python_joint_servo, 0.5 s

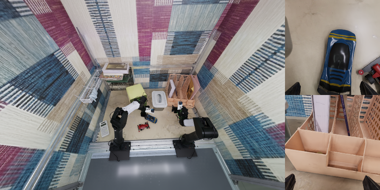R joints -2 86 15 53 3 -2, 370 -325 98, 95 -7 -32, -6 -100 4, 91. L joints -34 110 81 -48 28 74, 288 16 86, -12 -51 -85, -94 33 -6, 82. Camera -118 75 925, 63 0 -78, -3 -100 -2
right.servo_j([-0.031, 1.494, 0.268, 0.924, 0.046, -0.028])
right.gripper.move(0.091)
left.servo_j([-0.585, 1.917, 1.406, -0.835, 0.497, 1.284])
left.gripper.move(0.082)

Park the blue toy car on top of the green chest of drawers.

left.servo_j([-0.626, 2.005, 1.536, -0.986, 0.524, 1.373])
left.gripper.move(0.081)
